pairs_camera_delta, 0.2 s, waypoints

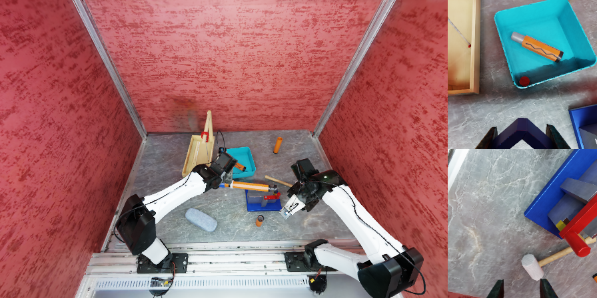R 298 220 755, -2 50 87, -64 -67 37, 32. L -3 111 839, 14 3 99, 99 8 -14, 42. Camera 888, 0 -64 -77

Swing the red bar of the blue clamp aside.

R: rotation rx=-0.1 ry=-0.1 rz=-0.1 grip=+1 | L: position x=-12 y=-45 z=-26 rotation rx=+15.6 ry=+4.1 rz=-1.7 grip=-42
